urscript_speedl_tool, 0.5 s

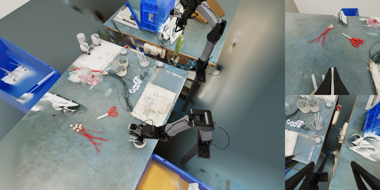R 267 856 1151, -45 89 6, 17 2 98, 92. L -75 1075 372, -87 45 21, 23 -1 97, 6. Camera 1161, 0 85 52, 100 0 0

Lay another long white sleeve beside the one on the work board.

speedl(in_tool([0.000, 0.000, 0.000, 0.00, 0.00, 0.00]), a=5) # right
rq_move(0) # right
speedl(in_tool([0.096, 0.005, -0.010, -0.01, -0.01, 0.00]), a=5) # left
rq_move(254) # left
